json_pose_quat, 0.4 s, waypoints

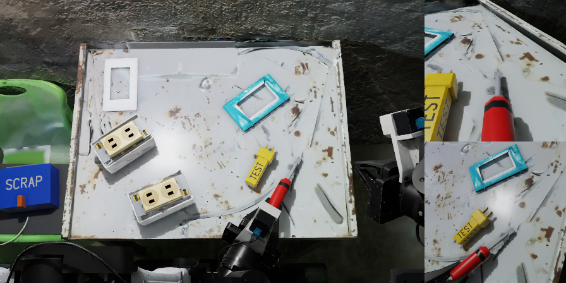R 176 -205 842, 56 48 -68, 35 -88 -33, 0. L 145 -86 682, 84 -49 -23, -50 -86 -1, 22. Camera -1 -8 1504, 31 4 -95, 1 -100 -3
{"right": {"position": [0.176, -0.205, 0.842], "rotation": [0.222, -0.910, -0.109, -0.332], "gripper": 0.000}, "left": {"position": [0.145, -0.086, 0.682], "rotation": [0.155, 0.757, -0.209, 0.599], "gripper": 0.022}}

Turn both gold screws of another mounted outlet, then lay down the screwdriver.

{"right": {"position": [0.176, -0.206, 0.844], "rotation": [0.222, -0.910, -0.108, -0.333]}, "left": {"position": [0.146, -0.085, 0.682], "rotation": [0.153, 0.759, -0.210, 0.597], "gripper": 0.042}}
